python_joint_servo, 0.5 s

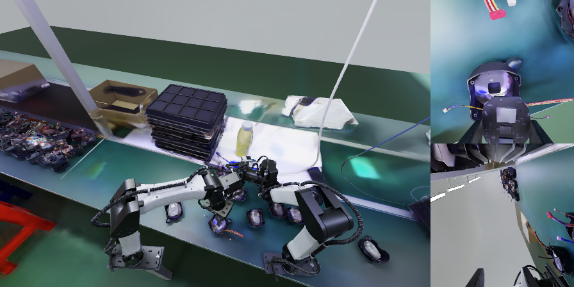R joints 19 95 35 53 -51 95, 331 -56 176, 33 94 -7, -19 -1 -98, 32. L joints -63 104 87 -64 7 -32, 149 -32 117, -4 -19 -98, -53 -83 19, 40. Camera -118 -3 831, 68 1 -73, 4 -100 2
right.servo_j([0.330, 1.659, 0.618, 0.922, -0.895, 1.654])
right.gripper.move(0.032)
left.servo_j([-1.105, 1.809, 1.511, -1.114, 0.123, -0.553])
left.gripper.move(0.040)

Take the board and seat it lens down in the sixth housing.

left.servo_j([-1.173, 1.895, 1.616, -1.280, 0.017, -0.631])
left.gripper.move(0.030)
